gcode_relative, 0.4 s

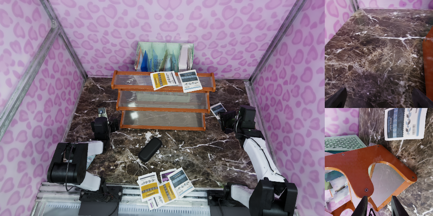R 356 -268 168, 70 32 -64, -60 -23 -77, 34. L 372 345 62, 81 25 -53, 24 -97 -9, 90. Camera -97 1 973, 52 2 -85, 4 -100 -1

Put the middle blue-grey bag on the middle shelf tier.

T1 G91 G1 X12.8 Y-35.4 Z-26.6 A0.3 B-0.1 C1.3 S33.9
